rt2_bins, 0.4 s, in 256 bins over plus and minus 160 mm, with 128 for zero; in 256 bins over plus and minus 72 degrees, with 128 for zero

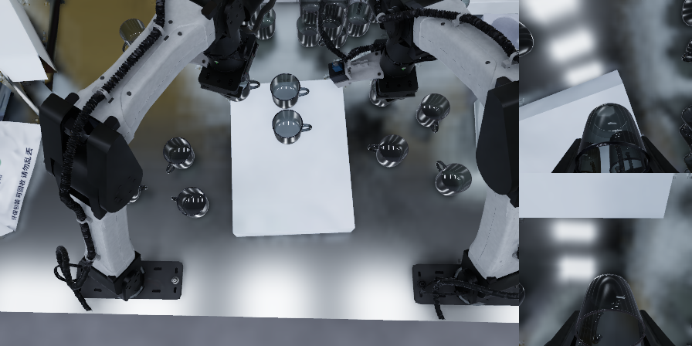R 366 -173 47, 0 0 -100, 100 6 0, 52. L 340 106 132, 3 -2 -100, 95 -30 3, 52. Camera -15 8 851, 25 7 -96, 2 -100 -7

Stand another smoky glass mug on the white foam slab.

0 128 128 164 129 128 128 143 128 122 118 128 128 127 144
